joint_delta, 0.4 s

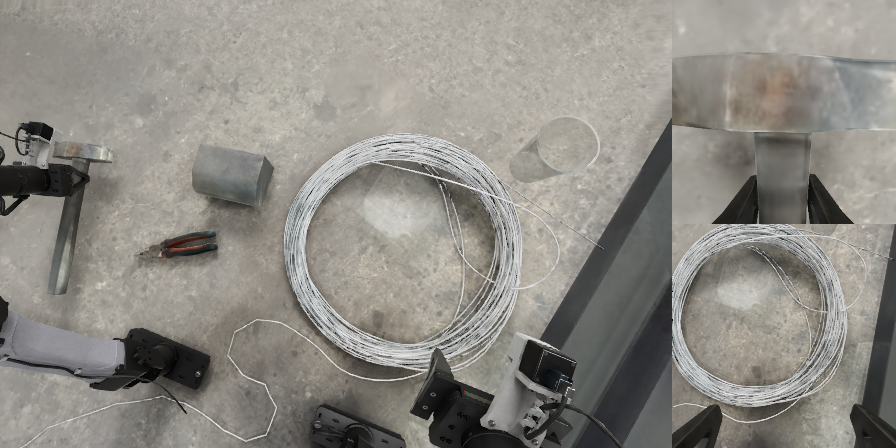R joints -14 76 100 -85 -5 -11, 270 -278 327, 49 -2 -87, -2 -100 0, 92. L joints 52 120 93 -47 11 36, 308 576 63, 30 9 -95, 25 -97 -1, 35. Camera 340 -90 727, 11 9 -99, 35 -94 -4

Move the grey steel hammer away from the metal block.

L575561592444502510465
